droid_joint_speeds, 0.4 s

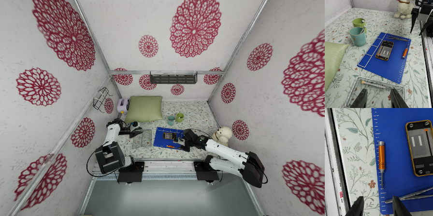R joints 47 62 35 -36 -17 -26, 136 -91 95, 11 50 -86, 97 -23 0, 39. L joints 21 79 55 -76 62 102, 229 233 195, 25 -86 -45, -96 -26 -3, 34. Camera -127 64 887, 66 -1 -75, -1 -100 1

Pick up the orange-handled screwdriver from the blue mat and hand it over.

[-0.01, 0.00, 0.00, -0.01, 0.00, -0.01, 0.60, 0.00, -0.01, 0.00, 0.00, -0.01, -0.01, 0.64]
